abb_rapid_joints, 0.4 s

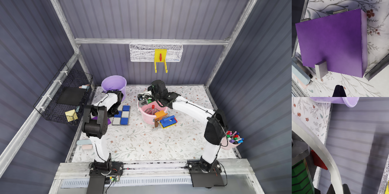R joints 43 106 92 -15 16 -82, 439 30 268, 80 36 -47, 43 18 88, 10. L joints -9 109 81 -72 -30 -40, 322 343 101, -8 52 -85, 45 -74 -50, 0. Camera -141 71 878, 64 -2 -76, -2 -100 1
T_ROB_R: MoveAbsJ [43.0,106.1,92.0,-15.5,15.5,-81.5], vmax, fine, tool0;
T_ROB_R: g_MoveTo 9.6;
T_ROB_L: MoveAbsJ [-9.0,109.1,81.1,-72.2,-30.1,-39.8], vmax, fine, tool0;
T_ROB_L: g_MoveTo 0.0;

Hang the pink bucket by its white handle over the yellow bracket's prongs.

T_ROB_R: MoveAbsJ [45.3,97.7,75.0,4.3,20.4,-84.2], vmax, fine, tool0;
T_ROB_R: g_MoveTo 7.3;
